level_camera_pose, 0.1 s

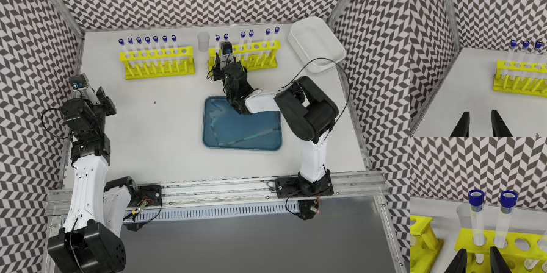R 60 710 543, -24 18 95, 97 -2 25, 26. L -345 638 350, -23 34 91, 97 0 24, 25. Camera 836, 0 95 30, 100 0 0
R515677386476518595597498525026 L414659337477534591597500524025

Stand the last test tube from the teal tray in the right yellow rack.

R518665371477511597597502523025 L414659338477534591597499524025
